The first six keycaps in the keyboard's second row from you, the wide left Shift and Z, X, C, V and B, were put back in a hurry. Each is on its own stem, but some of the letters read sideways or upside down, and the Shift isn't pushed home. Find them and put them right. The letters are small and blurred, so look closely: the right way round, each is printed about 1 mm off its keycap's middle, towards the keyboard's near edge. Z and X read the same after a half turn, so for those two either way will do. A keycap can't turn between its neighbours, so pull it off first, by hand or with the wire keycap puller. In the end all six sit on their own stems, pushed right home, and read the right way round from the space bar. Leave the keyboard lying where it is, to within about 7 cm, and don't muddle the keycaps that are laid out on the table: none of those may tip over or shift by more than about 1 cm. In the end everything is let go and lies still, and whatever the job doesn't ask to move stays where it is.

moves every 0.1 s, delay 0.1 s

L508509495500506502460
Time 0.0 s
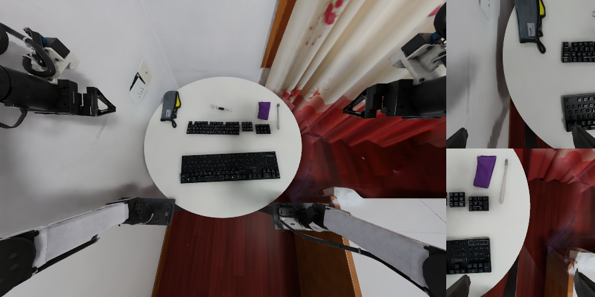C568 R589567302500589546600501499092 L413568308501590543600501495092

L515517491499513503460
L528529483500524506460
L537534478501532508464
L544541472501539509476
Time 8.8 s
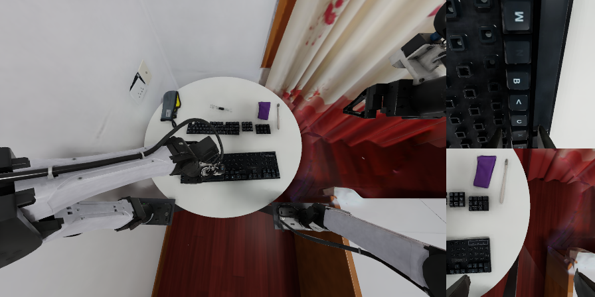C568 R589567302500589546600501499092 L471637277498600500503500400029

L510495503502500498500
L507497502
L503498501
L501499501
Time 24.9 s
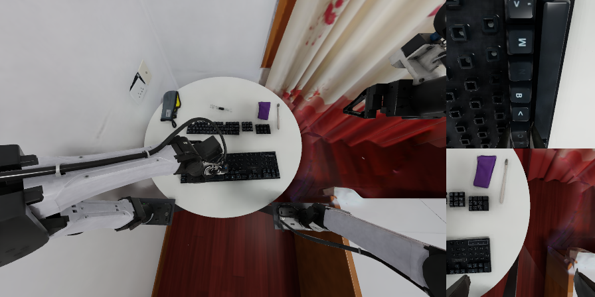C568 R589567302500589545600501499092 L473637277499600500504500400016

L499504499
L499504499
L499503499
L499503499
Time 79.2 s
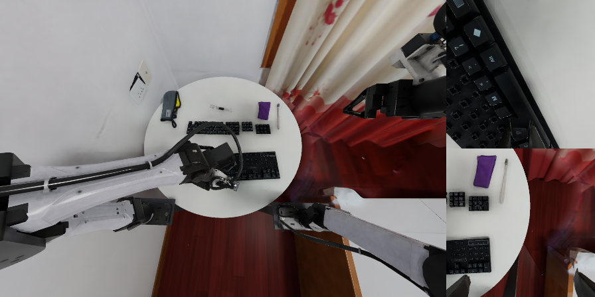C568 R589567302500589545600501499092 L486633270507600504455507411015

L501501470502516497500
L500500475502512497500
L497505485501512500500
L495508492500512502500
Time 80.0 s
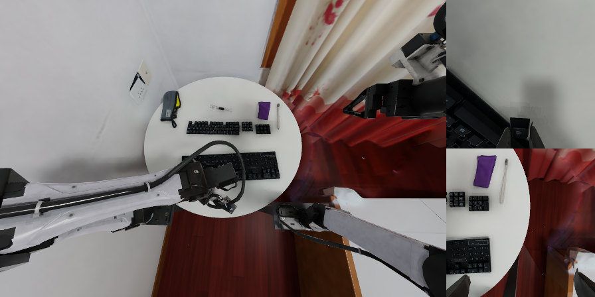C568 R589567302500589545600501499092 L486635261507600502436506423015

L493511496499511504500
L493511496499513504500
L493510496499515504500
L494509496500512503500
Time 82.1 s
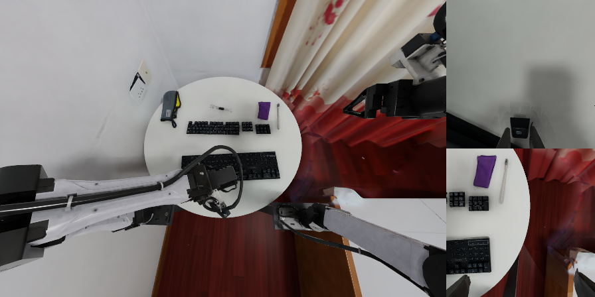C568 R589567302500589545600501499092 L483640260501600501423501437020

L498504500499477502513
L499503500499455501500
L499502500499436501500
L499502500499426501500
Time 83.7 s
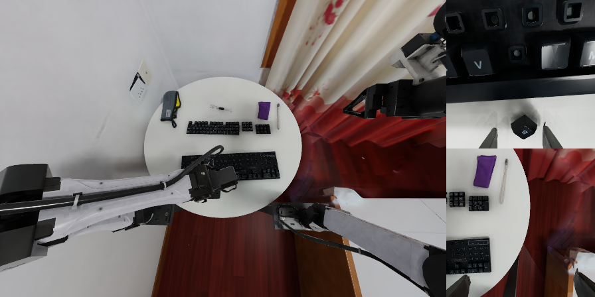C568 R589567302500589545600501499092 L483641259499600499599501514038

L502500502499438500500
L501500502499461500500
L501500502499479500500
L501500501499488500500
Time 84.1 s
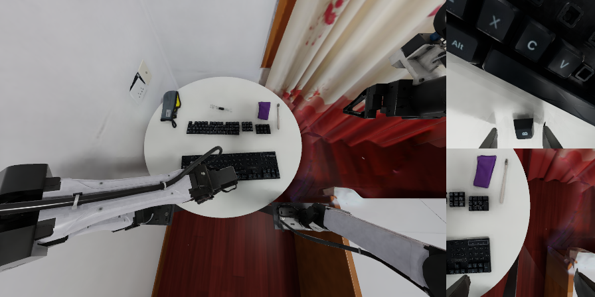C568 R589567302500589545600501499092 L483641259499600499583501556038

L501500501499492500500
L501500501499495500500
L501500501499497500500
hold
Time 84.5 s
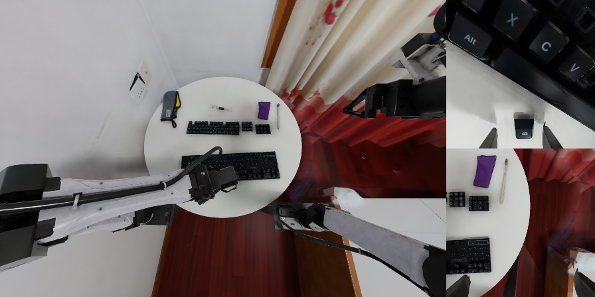C568 R589567302500589545600501499092 L483641259499600499578502562038

hold
L501500502
L502499502
L502499502
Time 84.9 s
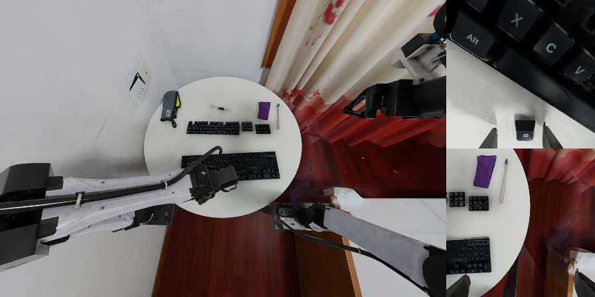C568 R589567302500589545600501499092 L483641259498600498578502563038

L502498501
L502499501
hold
hold
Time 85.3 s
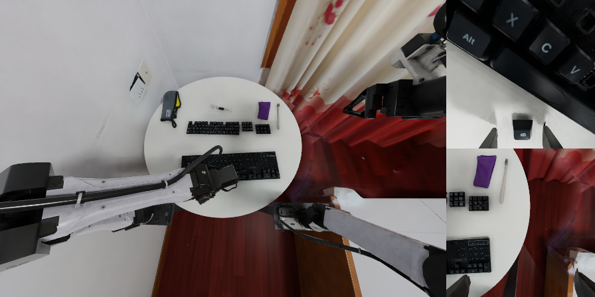C568 R589567302500589545600501499092 L483641260499600498578502563038

hold
hold
L500500500501500500472
L500500500501500500472
L499500500500500500486
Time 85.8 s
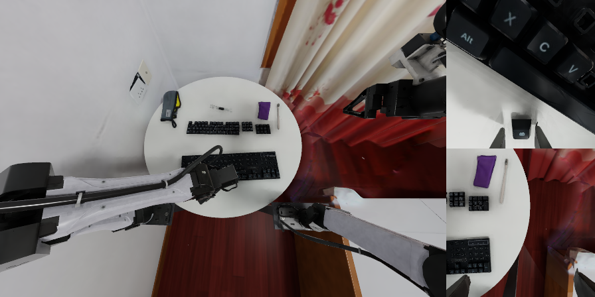C568 R589567302500589545600501499092 L483641260499600499578502563016

L499500500500500500495
L499500500500500500495
L499500500500500500495
L499500500500500500505
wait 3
L502494501501500498500
L505488501502500495500
L505488501503523495500
L504490501503547496500
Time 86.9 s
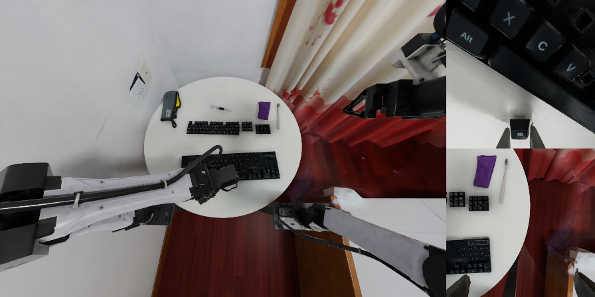C568 R589567302500589545600501499092 L484639260501600499580499560016

L502494501504566499500
L501496500504576500500
L501496500504581499500
L502496500504584499500
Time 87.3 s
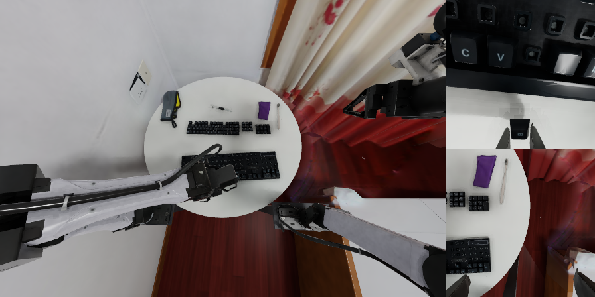C568 R589567302500589545600501499092 L484639260502600500600498509016

L502496500504585500500
L502496500504585500500
L505488500506567496500
L508480501507550493500
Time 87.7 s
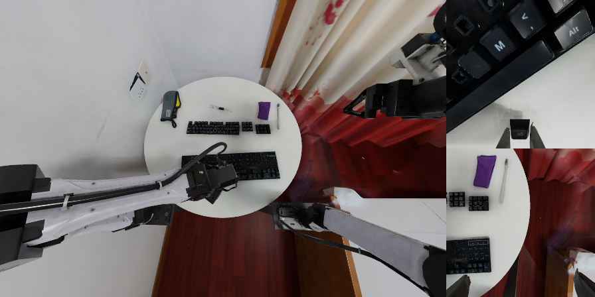C568 R589567302500589545600501499092 L484639260502600500576499435016

L509476501507535491500
L507478501506528492500
L502487512505524497500
L498493522504523501500
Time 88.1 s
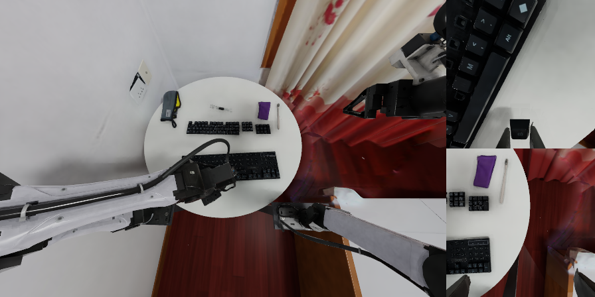C568 R589567302500589545600501499092 L486633261510599503548498412016

L497495531503522503500
L499496531502521503500
L500499522502518503500
L500499517501516503500
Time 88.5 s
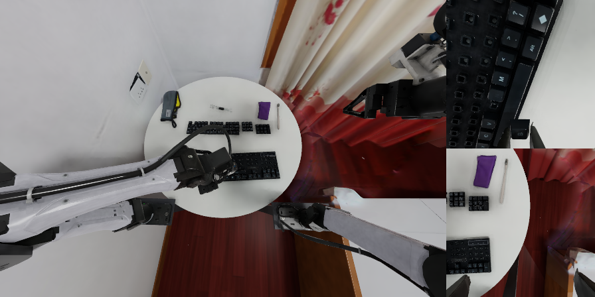C568 R589567302500589545600501499092 L484632270508600504532501405016

L501499516501514502500
L501499517501512502500
L501499514501510502500
L501499511501509502500
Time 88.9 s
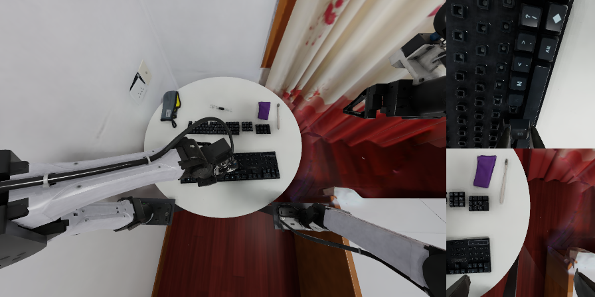C568 R589567302500589545600501499092 L484632275506600503520502402016

L501498508501507501500
L500501505500510502500
L500504503500513503500
L501504502500511502500
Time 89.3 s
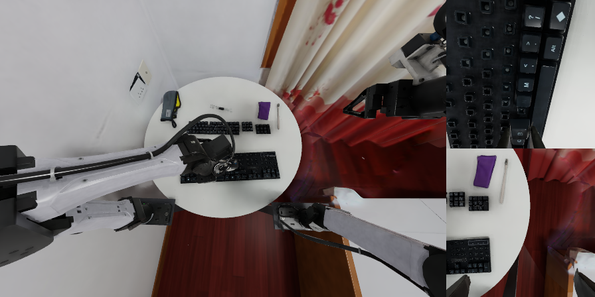C568 R589567302500589545600501499092 L484633277505600503510502401016

L501504502500508502500
L500504501500504502500
L500503501500502502500
hold
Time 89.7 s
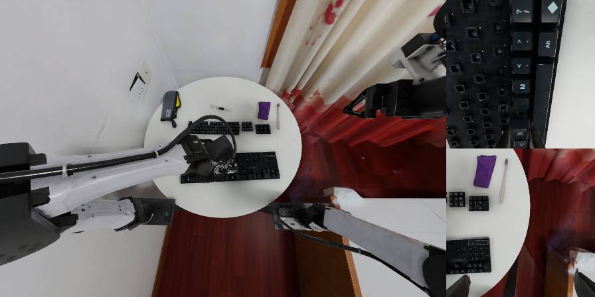C568 R589567302500589545600501499092 L483634277503600502504501400016

hold
hold
hold
L501500502
L501499501
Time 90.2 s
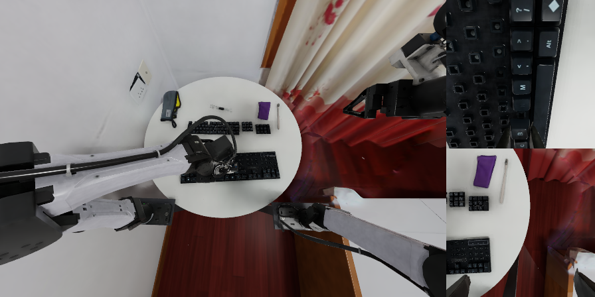C568 R589567302500589545600501499092 L483634277503600502504502400016

L501499501
hold
hold
hold
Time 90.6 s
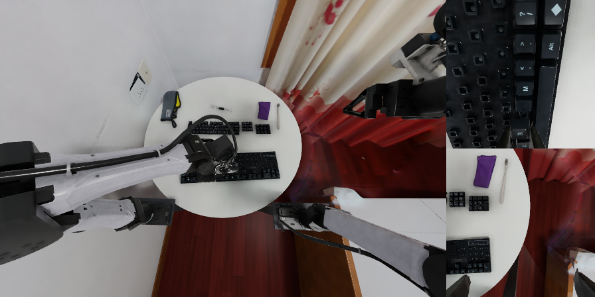C568 R589567302500589545600501499092 L484634278503600502504502400016

hold
L500502499
L499503500500500501500
L498505499
L498506499499500502500
L497506498498500502500
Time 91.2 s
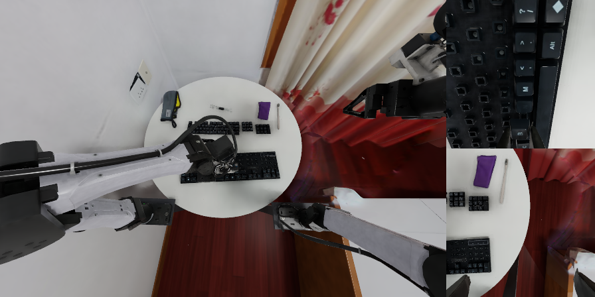C568 R589567302500589545600501499092 L483635278502600502504502400016

L497506498498500503500
L498505498
L499505499
L499505499499500501500
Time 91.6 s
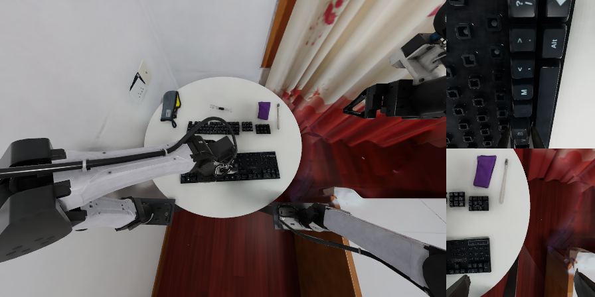C568 R589567302500589545600501499092 L483637277499600501504501400016

L498506498498500502500
L499505499
L499505499
L498505499
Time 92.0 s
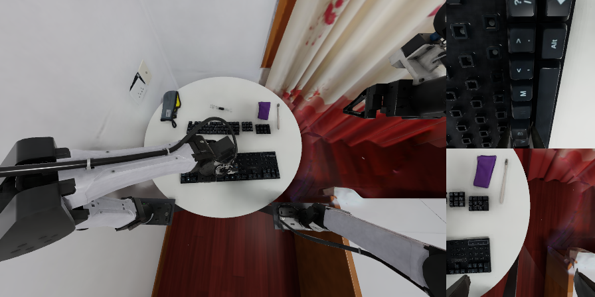C568 R589567302500589545600501499092 L483637277499600500504500400016

L498504499
L498504500
L498504500
L498503500
L498502500
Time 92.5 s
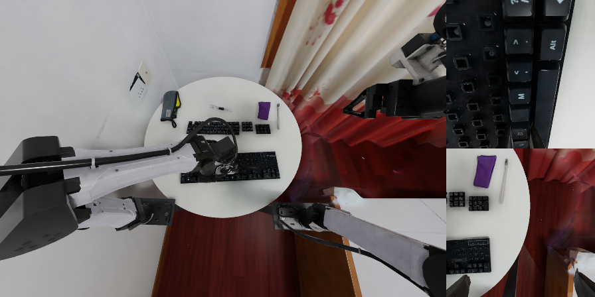C568 R589567302500589545600501499092 L483638277498600499504499400016

hold
hold
L498500500
hold
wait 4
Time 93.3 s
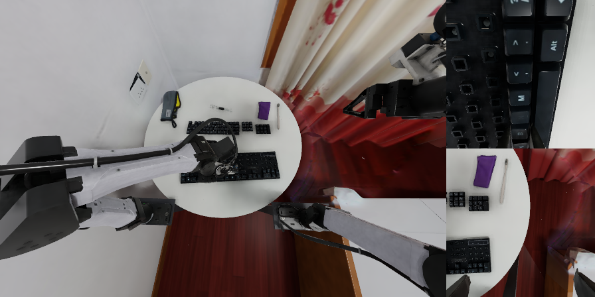C568 R589567302500589545600501499092 L483638277498600499504499400016

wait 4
L499500500501500501514
hold
L499500499500500500496
L500500496498500500490
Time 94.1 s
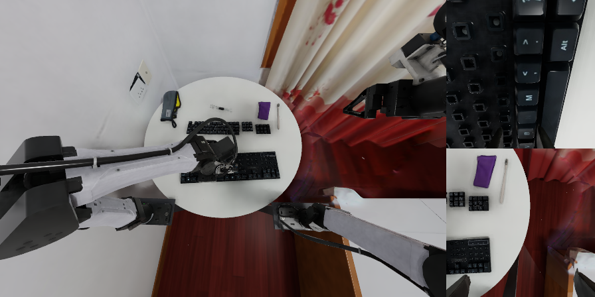C568 R589567302500589545600501499092 L483638278498600501504501400026

L501500498499500500495
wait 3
L503493502502500498500
L505487503503500496500
L506481504504500494500
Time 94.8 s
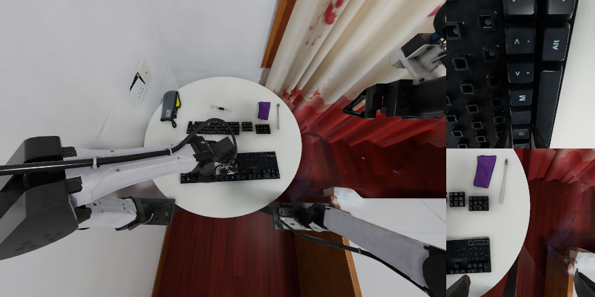C568 R589567302500589545600501499092 L482638277498600499504499400018

L509477506506500492500
L495476505507500490530
L480477503507500490530
L478483501506500491515
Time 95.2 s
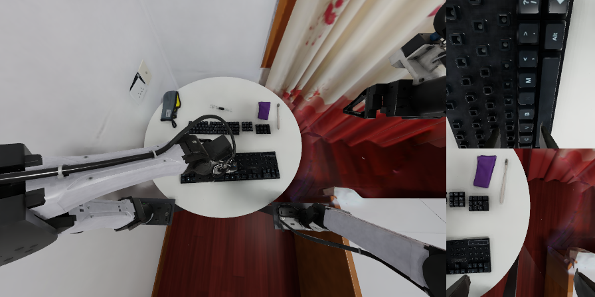C568 R589567302500589545600501499092 L480632278503600505504505400040

L479484503506501491500
L478487503506502492500
L477487503506502492500
L489490502504503493500
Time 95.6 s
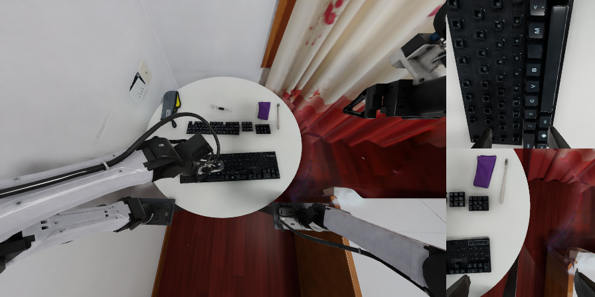C568 R589567302500589545600501499092 L469627279510599513507513401048

L493492502503503494500
L493494501502503495500
L492493501503502494500
L494493500502502494500
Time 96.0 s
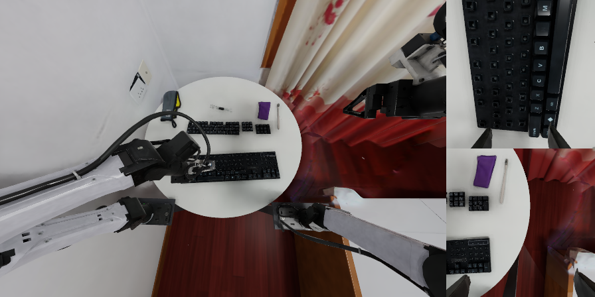C568 R589567302500589545600501499092 L465625280513598518507517402048

L495494500501502495500
L497496499501502496500
L497496498500502496500
L496496498500502496500
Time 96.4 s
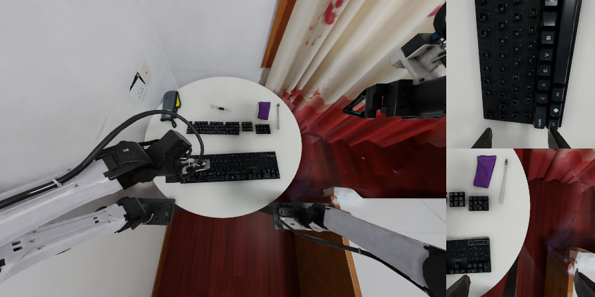C568 R589567302500589545600501499092 L462623280515597521507520402048

L497496498500502495500
L500498497499503496500
L502499496499503497500
L504500496498502497500
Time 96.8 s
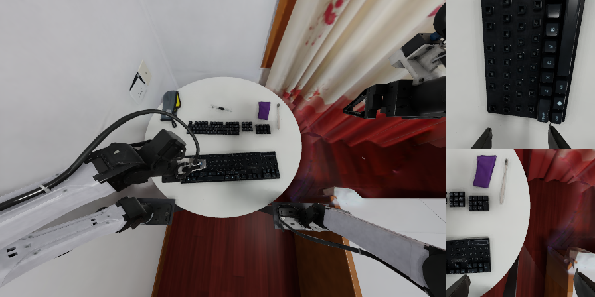C568 R589567302500589545600501499092 L460622281516596523507522403048

L504500496498502497500
L505500497498502497500
L505500496498502497500
L504500496498501497500
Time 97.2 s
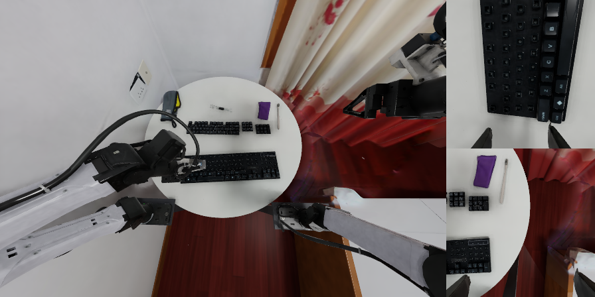C568 R589567302500589545600501499092 L460622281517596522506522403048

L504499497498501497500
L503499499
L502499500
hold
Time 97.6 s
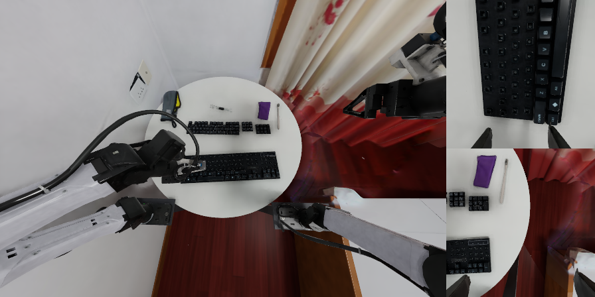C568 R589567302500589545600501499092 L461622280519596520506519402048

hold
hold
hold
hold
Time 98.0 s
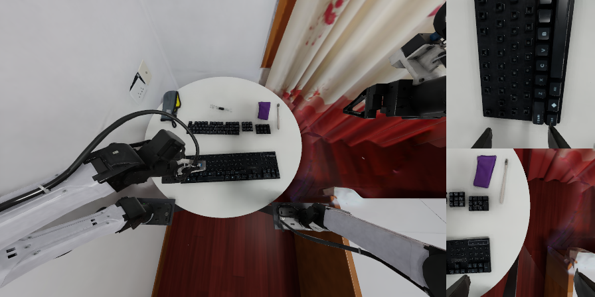C568 R589567302500589545600501499092 L461622280519596520505519402048

hold
hold
hold
hold
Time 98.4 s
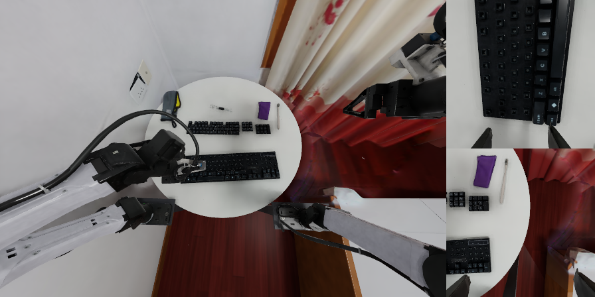C568 R589567302500589545600501499092 L461622280519596520506519402048

hold
hold
hold
hold
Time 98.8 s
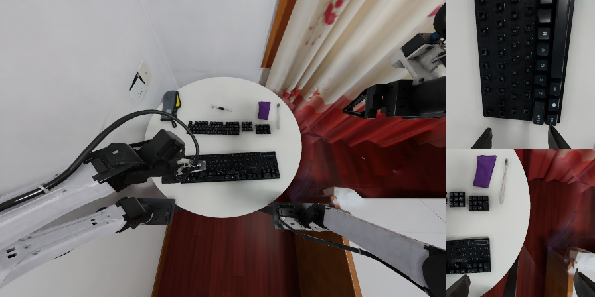C568 R589567302500589545600501499092 L461622280519596520506519402048

hold
hold
hold
hold
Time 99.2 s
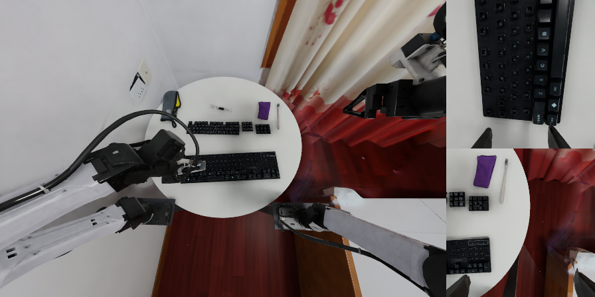C568 R589567302500589545600501499092 L461622280519596520506519402048

done
